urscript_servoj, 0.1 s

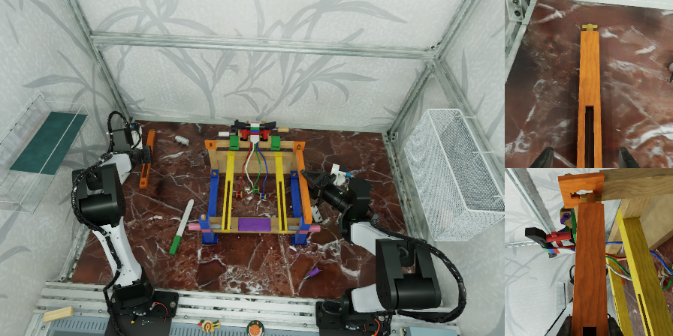R joints 5 83 29 45 -43 90, 365 -159 190, 66 74 -10, -15 0 -99, 24. L joints 17 118 78 -4 6 6, 523 437 58, 70 10 -71, 14 -99 0, 48. Camera -155 -23 967, 57 3 -82, 6 -100 0
servoj([0.0788, 1.4519, 0.5139, 0.7893, -0.7522, 1.5627]) # right
rq_move(188) # right
servoj([0.2911, 2.0569, 1.3556, -0.0631, 0.1017, 0.1057]) # left
rq_move(121) # left

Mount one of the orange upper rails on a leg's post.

servoj([0.0779, 1.4534, 0.5330, 0.7760, -0.7458, 1.5637]) # right
rq_move(255) # right
